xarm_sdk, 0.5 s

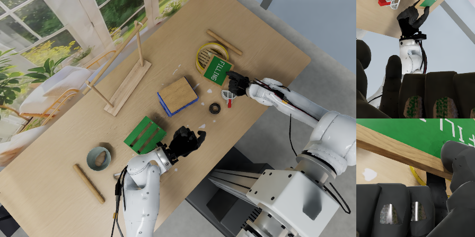R 388 -355 108, 96 -26 6, -11 -18 98, 5, tips 4 -142 172, 6 -168 176, 3 -140 115, 13 -136 104, 23 -130 90. L 297 0 265, -14 -45 -88, -4 -89 45, 24, tips -26 135 182, -24 179 184, -9 137 114, 2 136 103, 13 133 91. Camera 287 129 1130, 12 -16 -98, -75 -66 1
right.set_servo_cartesian([388.2, -354.8, 107.9, 86.2, -11.8, 75.6])
right.set_gripper_position(44)
right.move_thumb(4.0, -141.8, 172.4)
right.move_index(6.0, -168.4, 176.2)
right.move_middle(3.4, -139.5, 114.5)
right.move_ring(12.7, -136.3, 103.7)
right.move_little(22.7, -130.2, 90.5)
left.set_servo_cartesian([296.7, -0.4, 264.8, 152.8, 6.3, -5.6])
left.set_gripper_position(215)
left.move_thumb(-25.6, 135.1, 181.6)
left.move_index(-24.5, 179.3, 184.2)
left.move_middle(-8.7, 136.8, 113.8)
left.move_ring(2.0, 135.7, 103.1)
left.move_little(12.9, 132.6, 90.6)

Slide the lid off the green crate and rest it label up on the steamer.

right.set_servo_cartesian([402.0, -403.3, 96.4, 86.0, -3.4, 72.5])
right.set_gripper_position(0)
right.move_thumb(3.8, -142.5, 172.2)
right.move_ring(12.8, -136.3, 103.7)
right.move_little(22.6, -130.2, 90.4)
left.set_servo_cartesian([296.7, -0.4, 264.8, 152.7, 6.4, -5.7])
left.set_gripper_position(241)
left.move_thumb(-25.0, 135.5, 181.5)
left.move_index(-24.0, 178.6, 184.0)
